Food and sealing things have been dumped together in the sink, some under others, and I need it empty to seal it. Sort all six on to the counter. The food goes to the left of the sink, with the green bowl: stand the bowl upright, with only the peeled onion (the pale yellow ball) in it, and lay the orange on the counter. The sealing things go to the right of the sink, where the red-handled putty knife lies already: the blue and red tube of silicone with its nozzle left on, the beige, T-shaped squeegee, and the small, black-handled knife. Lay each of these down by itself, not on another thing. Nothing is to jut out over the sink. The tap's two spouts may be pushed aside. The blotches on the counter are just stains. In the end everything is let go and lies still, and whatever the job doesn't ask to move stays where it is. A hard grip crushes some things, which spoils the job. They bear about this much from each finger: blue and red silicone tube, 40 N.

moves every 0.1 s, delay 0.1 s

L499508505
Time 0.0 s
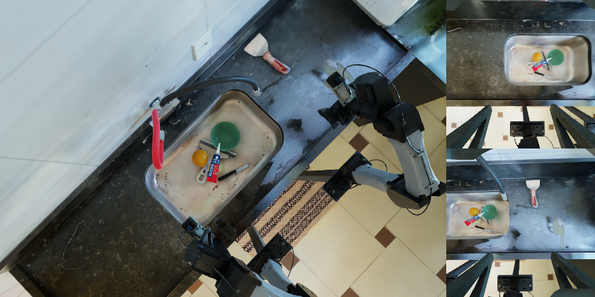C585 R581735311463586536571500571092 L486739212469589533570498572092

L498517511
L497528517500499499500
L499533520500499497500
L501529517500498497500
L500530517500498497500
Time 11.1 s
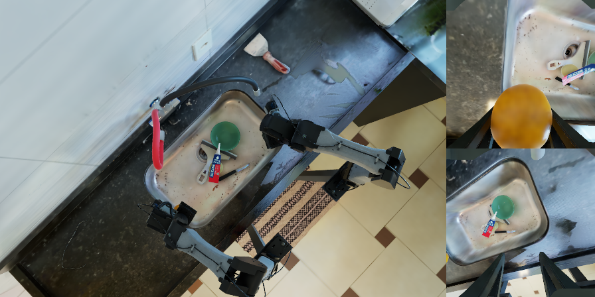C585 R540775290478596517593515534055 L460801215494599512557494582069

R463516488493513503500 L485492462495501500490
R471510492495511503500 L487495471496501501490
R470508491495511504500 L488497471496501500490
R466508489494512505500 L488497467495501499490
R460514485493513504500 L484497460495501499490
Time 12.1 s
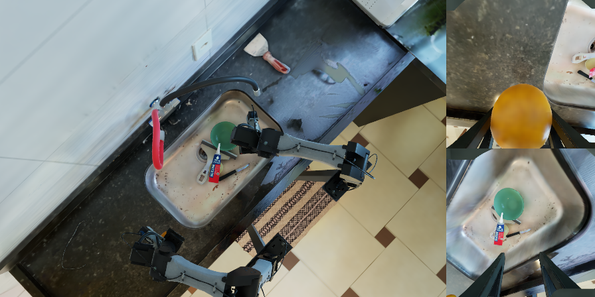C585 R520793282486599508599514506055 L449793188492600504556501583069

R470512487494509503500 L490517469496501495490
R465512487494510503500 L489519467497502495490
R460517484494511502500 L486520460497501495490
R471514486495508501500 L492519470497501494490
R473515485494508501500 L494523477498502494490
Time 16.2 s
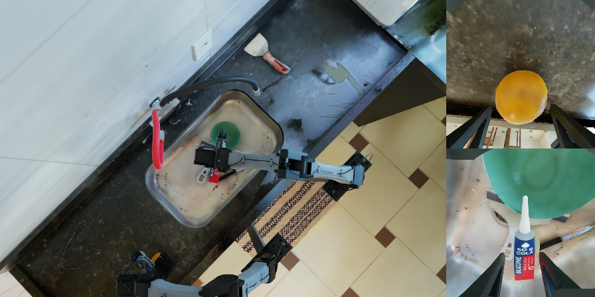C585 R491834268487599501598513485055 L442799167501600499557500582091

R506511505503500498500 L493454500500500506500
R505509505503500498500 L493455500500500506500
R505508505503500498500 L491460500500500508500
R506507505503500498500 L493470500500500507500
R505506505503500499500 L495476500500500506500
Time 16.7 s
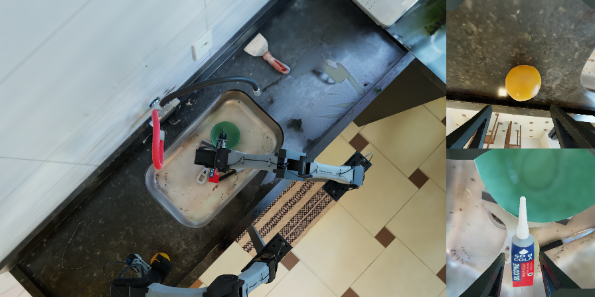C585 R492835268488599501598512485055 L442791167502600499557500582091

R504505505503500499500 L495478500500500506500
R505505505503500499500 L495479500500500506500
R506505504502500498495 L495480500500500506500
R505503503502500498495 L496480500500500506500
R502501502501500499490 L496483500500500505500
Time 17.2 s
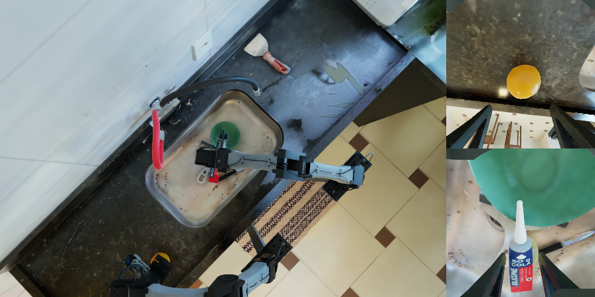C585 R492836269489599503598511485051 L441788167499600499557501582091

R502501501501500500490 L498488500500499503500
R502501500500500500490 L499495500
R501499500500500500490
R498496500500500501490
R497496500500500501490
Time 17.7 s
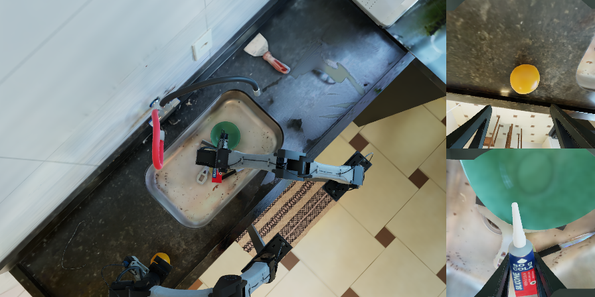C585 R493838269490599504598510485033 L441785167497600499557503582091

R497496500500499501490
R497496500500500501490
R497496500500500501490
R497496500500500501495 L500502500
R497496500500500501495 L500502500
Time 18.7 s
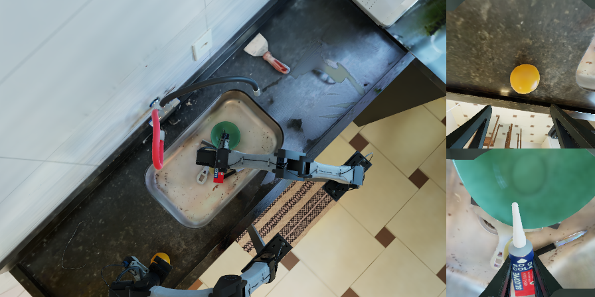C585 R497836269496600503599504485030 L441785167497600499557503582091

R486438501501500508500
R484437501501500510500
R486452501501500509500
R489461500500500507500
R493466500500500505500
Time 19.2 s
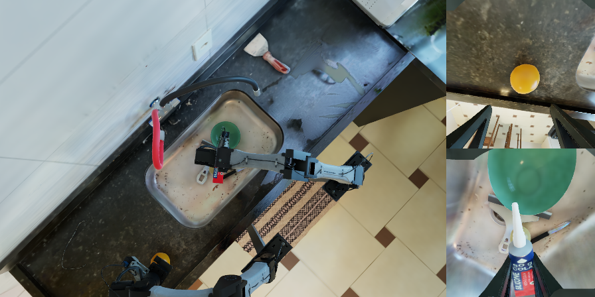C585 R495823269493600504599508485030 L441785167497600499557503582091

R493466500500500505500
R491464500500500506500
R490464500500500506500
R489465500500500507500
R489467500500500507500
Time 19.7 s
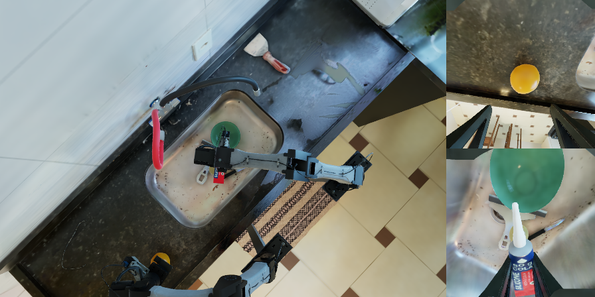C585 R495818269494600503599506485030 L441785167497600499557503582091

R492469500500500506500
R492468500500500506500
R492470500500500506500
R491472500500500507500
R491474500500500507500
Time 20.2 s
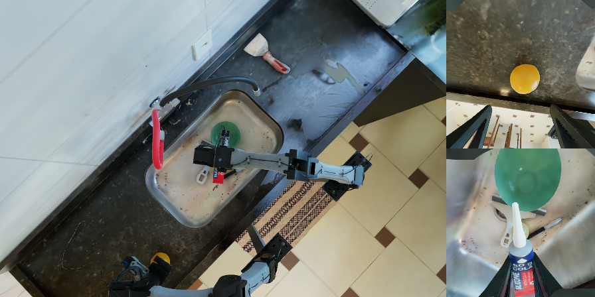C585 R495816269494600503599506485030 L441785167497600499557503582091

R493476499500500506500
R494477499500500505500
R494477500500500505500
R493480500500500505500
R495486499500500504500
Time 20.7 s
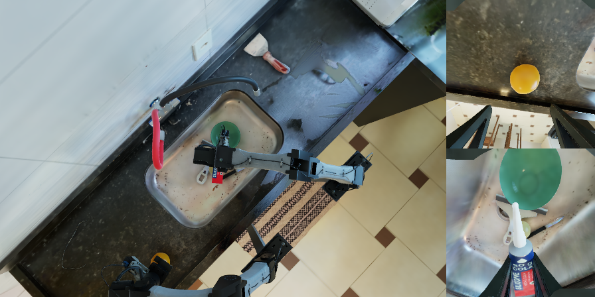C585 R494811269490599504598510485030 L441785167497600499557503582091

R498494499
R501501499
R502505499
R501505499
R501505499
R502504499
R501504499
R501504499
R501504499
R501504499
R501504499
R511500501 L505503509500500500495
R519496504 L511506518500501500495
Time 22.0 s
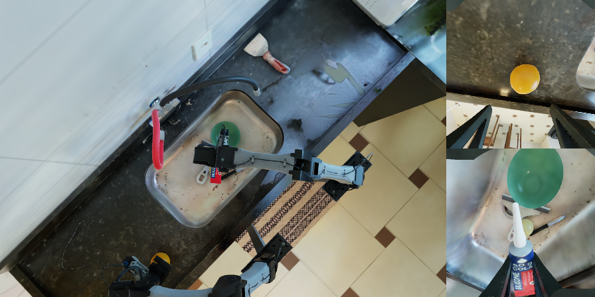C585 R494809269489599504598511485030 L441785167497600499556503583090

R530491509 L518510529500500500490
R533480513 L523507539501501501490
R531476516501499503500 L521498539501500503490
R533479521501497503500 L521496538501499504490
R535486523501495501500 L521498538501498503490
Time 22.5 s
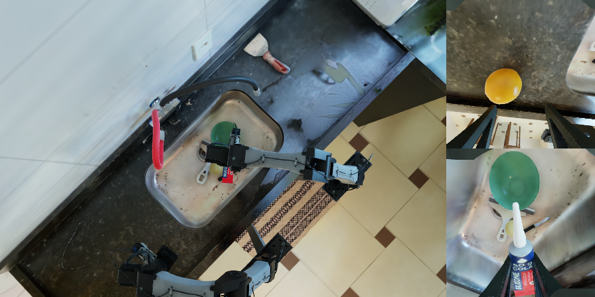C585 R507806271490599503598510486030 L447792179500600499558501582072

R539489523501493499500 L523501541502498502490
R528491518501494500500 L518499531502498502490
R526490518502492501500 L518499531502498502490
R529491520502491501500 L519500534503498503490
R536491524502490500500 L522501540503499502490
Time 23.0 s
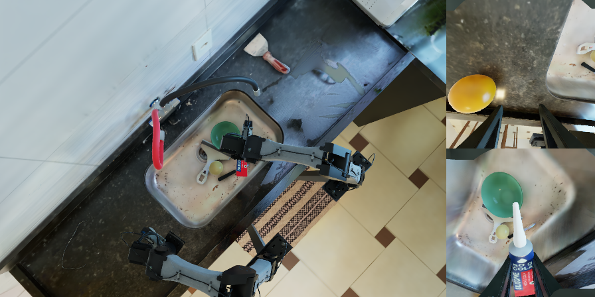C585 R520803277493600503599508493030 L454796192501600500557500582053

R527491521502491500500 L519499532503499502490
R527492521502490500500 L518499531503498502490
R530494522502488499500 L519500533503497502490
R536495527502487499500 L523501540503498501492
R527495523502489500500 L519499532503498501500
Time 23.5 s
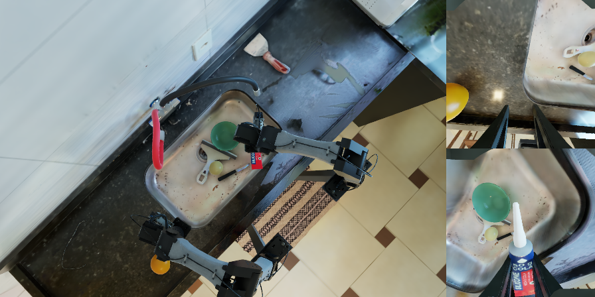C585 R533800285494600503600506504030 L461799206502600501557498582036

R526495523502488500500 L518499531504498501500
R528497524502487499500 L519501533504498501500
R533498529501487498500 L523504540504499501500
R526498523501489499500 L520503531503499500500
R525499523501488499500 L520504530503498499500
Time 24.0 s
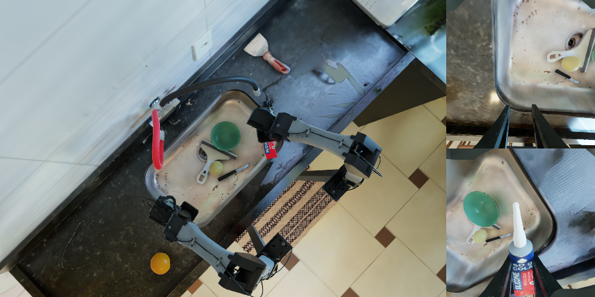C585 R543799296495600504599505516030 L467801220501600505558496582035

R528500525501486498500 L520507532502497499500
R532501532501486497500 L523510539502498499500
R526500524501488498500 L521511530502499498500
R524502524501488498500 L519511529502498498500
R524504527501487498500 L519511532502498498500
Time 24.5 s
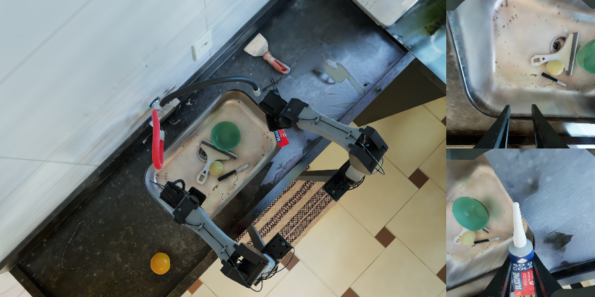C585 R551799306496600504596503529030 L472803232501600508557493582035

R528506534501487497500 L522512539502498498500
R522506527500490498500 L517509532
R517511528500490497500 L513505533503498499500
R514515532500490497500 L513504536503498500500
R515519539500490497500 L516507544503499500500
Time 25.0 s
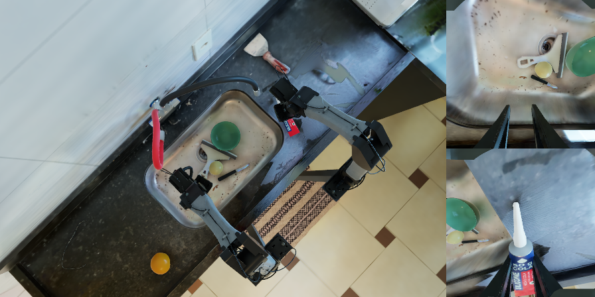C585 R559800317497600504592501539030 L478808244503600508556491583035

R511516532500492498500 L515506534
R506516527501494499500 L514506534503499499500
R503518524501496500500 L514506536503498500500
R503522526 L517508543503499500500
R505519521 L516506533
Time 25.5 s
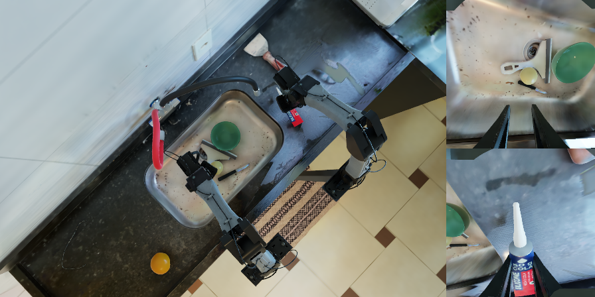C585 R562806326498600504590500544030 L484811259504599510556489582035

R503516515 L515507533503499499500
R501513512 L513507534503498500500
R501513511 L514508537
R502514510 L516508533
R503512509 L511504522
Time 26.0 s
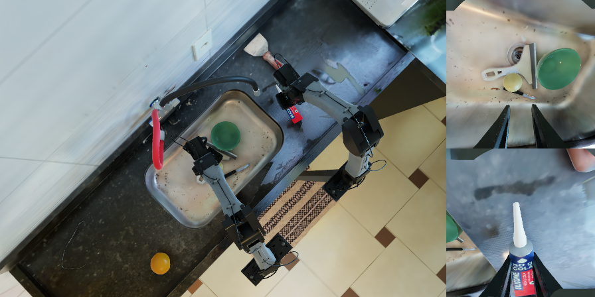C585 R562809329498600504589500545030 L489815272505599512555487582035

R504510508 L509504517
R504509507 L507505515
R504509507 L509507515
R503509507 L510507513
R503509507 L508505513
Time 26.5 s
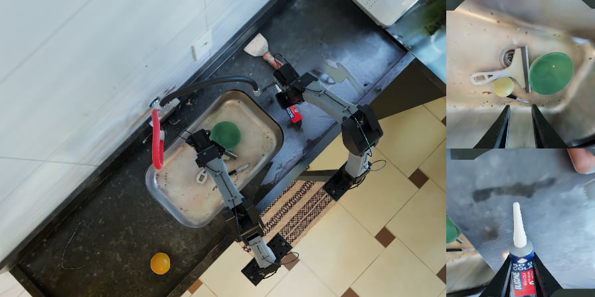C585 R562810329498600504589500545030 L490818277505599513554487583035

R503507505 L507503512
R501502504 L507503511
R499500503 L508504511
L507504509
L507503506
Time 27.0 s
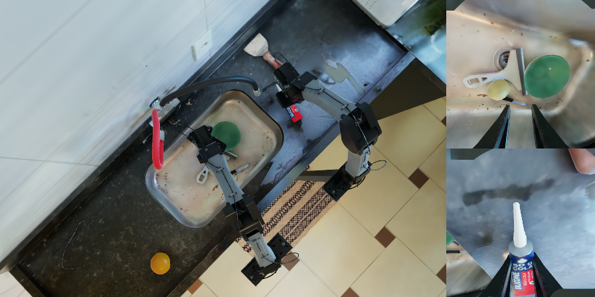C585 R563812330498600504589500545030 L491819280505599514554486583035

L506502504
L505500504
L505500504
L505500503
L506501503
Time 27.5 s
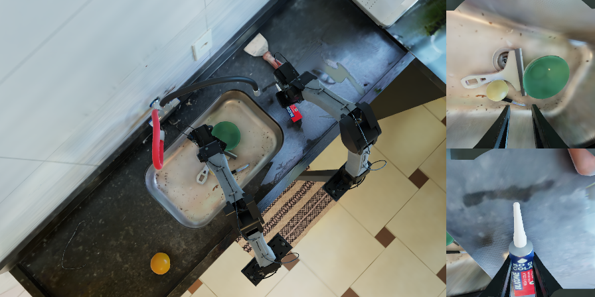C585 R563812330498600504589500545030 L491819281505599514554486583035

L505501502
L503501501
hold
hold
hold
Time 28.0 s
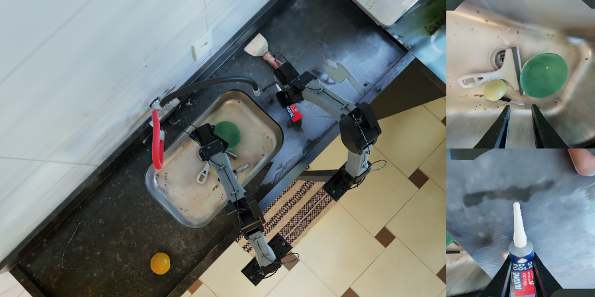C585 R563812331498600504589500545030 L493819281505599513555486583035

R500499500500500500528 L500515502
R500499500500500500528 L501530504
R501499500500500500515 L502531503
R501495499 L505537499
R501491499 L505539500
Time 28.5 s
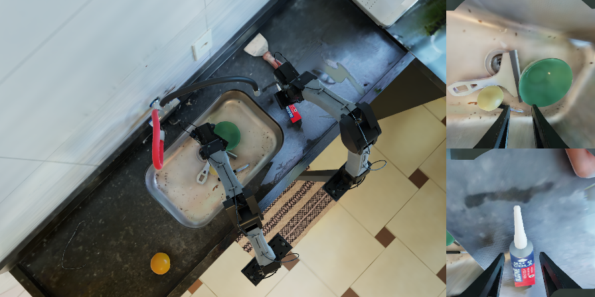C585 R562812331498600504589500545057 L493827284504599515555485582035

R501488499 L506544500
R502475498 L507541496497500498500
R502462498 L506534495497500498500
R500465501 L504520496
R498459503504500503500 L503510497
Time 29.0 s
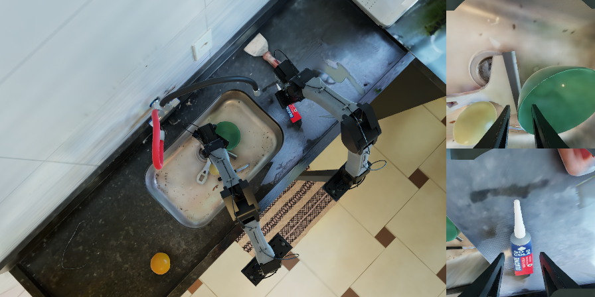C585 R563806330500600501589499545057 L494842285505599513554486583035

R499454501503500502500 L502505499
R499456501504500502500 L502504499
R498462502505500503500 L503505498
R500473500504500503500 L503505498
R501481498503500502500 L503504498
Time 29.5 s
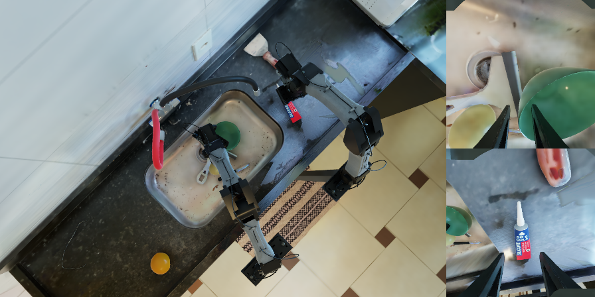C585 R562796331500600502589499545057 L494842285505599514554486583035

R502484498503500502500 L503504498
R502484498 L503504498
R502484497 L503504497499501500495
R502484497 L502504497499501499495
R502487498 L502503497499500499490
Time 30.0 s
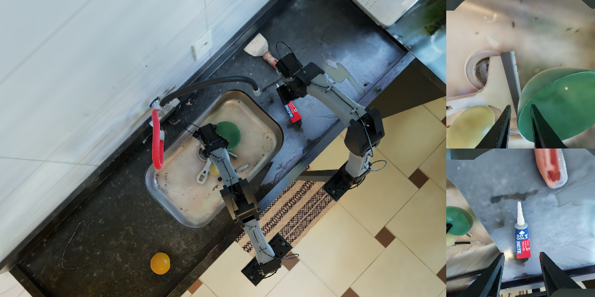C585 R562793331498600504589500545057 L494843285505599514555486583031

R501494498 L501502497499500500490
R501500498 L500501498500500500490
R501503498 L500500499500500500490
R501503498 L499498501500500500491
R501502498 L499498501501500500493
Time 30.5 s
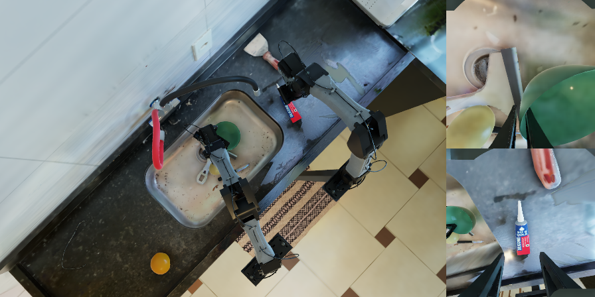C585 R562791331497600505589500545057 L494844284505599513554486583012

R501502498 L499498501501500500494
R501502499 L499498501500500500495
R501502499 L499498501500500500495
R501502499 L499498501500500501495
R501502499 L499498501500500500495
R501502499 L499492501500500500505
R501502499 L499486500
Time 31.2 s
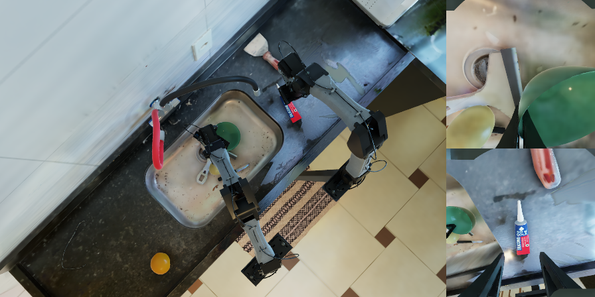C585 R562791331498600505589500545057 L495844284506599513554486583006

R501502499 L498472501
L497459502
L494447505504500502500
L491439512507500504500
L489438515509500505500
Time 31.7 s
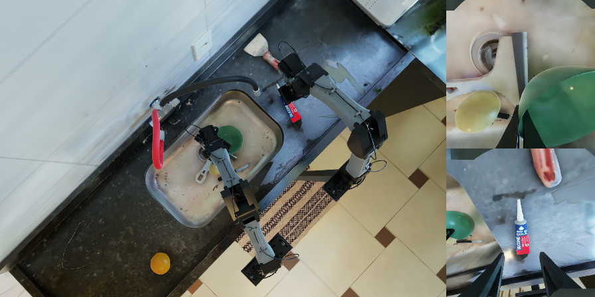C585 R563792330498600504589500545057 L497837280509599506554490584006

L489451516508500504500
L490458513507500504500
L492462511506500503500
L492460510506500503500
L490458513508500504500
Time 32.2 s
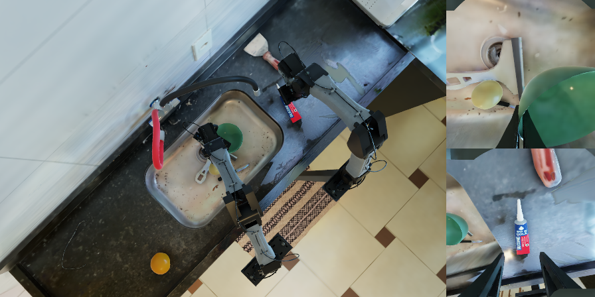C585 R563792330498600504589500545057 L497830280509599506554490584006

L490458514508501505500
L491461513508501504500
L491463512507501504500
L492464511507501504500
L492464511507501504500
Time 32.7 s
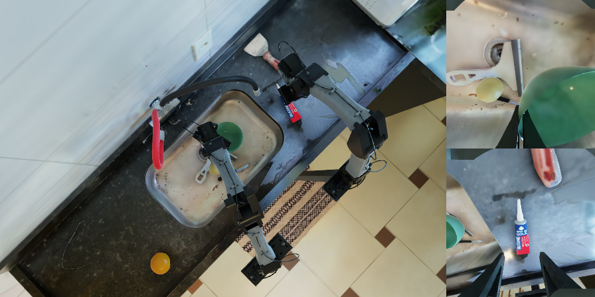C585 R563792330498600504589500545057 L496825281509599507554489583006

L491465511507500504500
L491467512508500504500
L492470512508501504500
L492471510507501504500
L492473510507501504500
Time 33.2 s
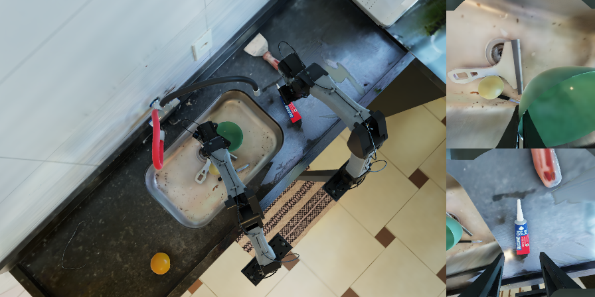C585 R563792330498600504589500545057 L496823281509599508554489583006

L492473510507501504500
L493476509506500503500
L494485506504500502500
L496495502
L498502499
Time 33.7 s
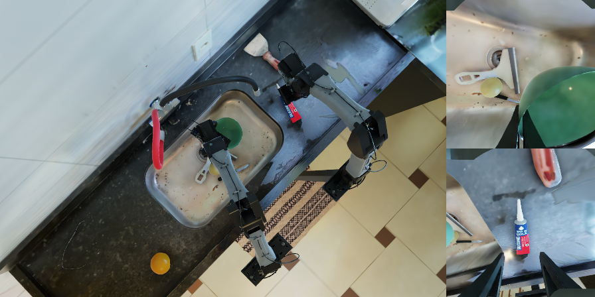C585 R563792330498600504589500545057 L495815284506599514555485582006

L499503499
L500503499
L500503499
L500503499
L500503499
L500503499
L500503499
L500503499
L501503500
R499498490499497499474 L498499491499499500490
R498497480499494499474 L496495482
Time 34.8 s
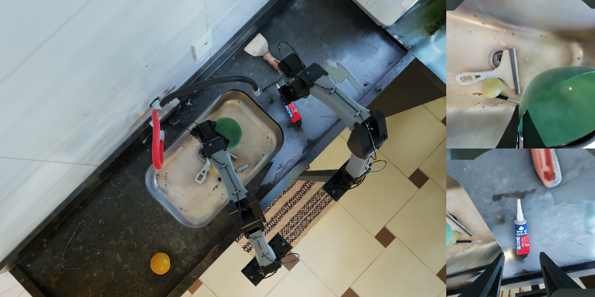C585 R563792330498600504589500545044 L494815284505599514555485582006

R494495468498489499487 L493492468499495500495
R489490460499485500500 L489486461500493500495
R487488464500485501500 L490482465501492501495
R486490466500485501500 L489483466501491501495
R485494467499485500500 L490486463500489501495
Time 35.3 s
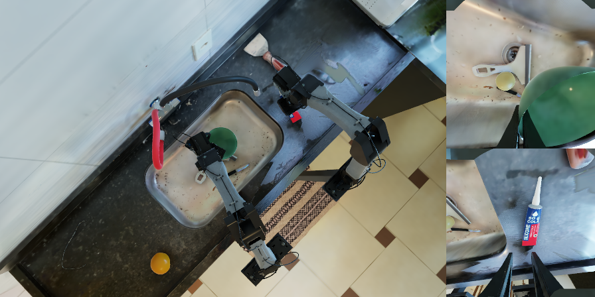C585 R560792317501600501582499558031 L489812271504599514548486587006

R484497464498483500500 L488488459499487500495
R483498465498483500500 L485488458499485500495
R482498467498483501500 L484488458499485500495
R481498468498483501500 L485489459499485500495
R481499469497483501500 L485490459499484500495
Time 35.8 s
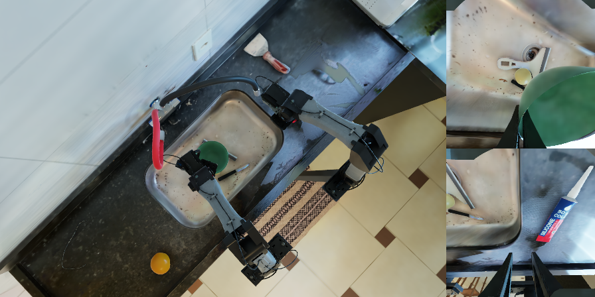C585 R554793305503600499567499574031 L482807255502599513531487594006

R481501470497483501500 L484490459499484500495
R481504470496482501500 L484490459499483500495
R486503478496487501500 L491494472499488500495
R486506478495487500500 L492495472498488500495
R483509477494486500500 L491495468498487499495
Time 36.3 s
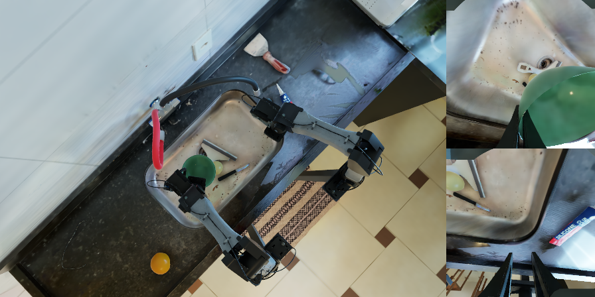C585 R548793296503600499552499585031 L473803242498599514514487598006

R478512472494484499500 L487493461498484498495
R475513472493482500500 L482491458499483499495
R472511474494482501500 L481492460499483500495
R471509476494482502500 L482493462499484499495
R477505482495487503500 L491496474498489499495
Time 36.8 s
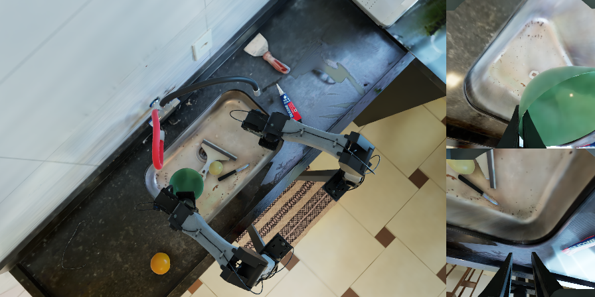C585 R542799287507600495533503594031 L464800227497599512492488599006

R477506483495487503500 L488494477499489500495
R475507482495486503500 L482491475500488501495
R470511477494484502500 L475489471500485501495
R476509481495487502500 L480491478500489501495
R476509481495487502500 L481495480500490500495
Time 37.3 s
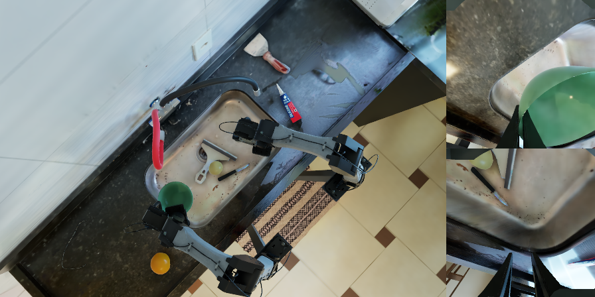C585 R536802281508599492518506598031 L456797215494599511476488596006

R474509481494486503500 L480499478499489499495
R470512478494483503500 L474500473500487498495
R477510481494487502500 L482505479499490498495
R477510481494487502500 L481507480499491497495
R473511481494486503500 L478507479499491497495
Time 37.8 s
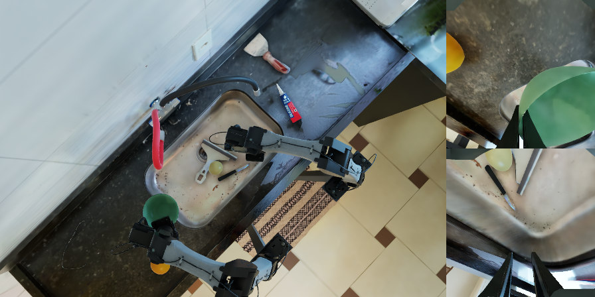C585 R530806277509599490502510600031 L447794206491599510464488593006

R469515477493483503500 L471506476500489498495
R477512480494487502500 L481508481500491497495
R478513480494487502500 L480510483499494497495
R474514480493486503500 L476512483499497497495
R470518476493483503500 L469513479500498498495
